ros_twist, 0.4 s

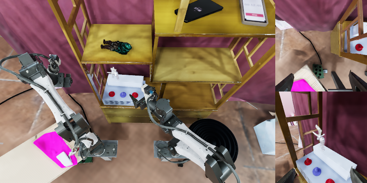R 255 -6 254, 75 65 -4, 66 -76 0, 88. L 275 381 311, 49 -1 -87, -1 -100 0, 92. Camera -163 -16 983, 49 1 -87, 2 -100 -1

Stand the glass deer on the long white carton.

right_twist: {linear: {x: 0.000, y: 0.000, z: 0.001}, angular: {x: 0.01, y: -0.01, z: -0.01}}
right_gripper: {position: 0.089}
left_twist: {linear: {x: 0.000, y: 0.000, z: 0.000}, angular: {x: 0.00, y: 0.00, z: 0.00}}
left_gripper: {position: 0.092}
